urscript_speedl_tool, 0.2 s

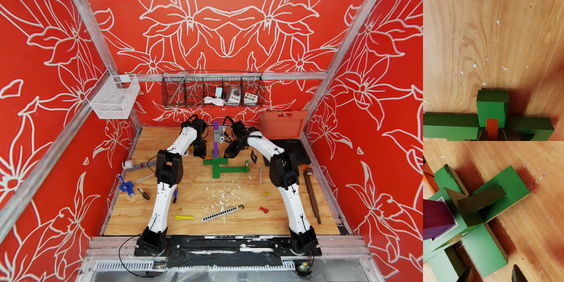R 82 820 595, -47 88 9, 51 19 84, 34. L -57 819 583, 21 98 -3, -1 3 100, 10. Camera 881, -1 76 65, 100 1 0

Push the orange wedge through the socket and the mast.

speedl(in_tool([0.000, 0.000, 0.000, 0.00, 0.00, 0.00]), a=5) # right
rq_move(166) # right
speedl(in_tool([-0.043, 0.002, 0.011, 0.00, 0.00, 0.00]), a=5) # left
rq_move(237) # left
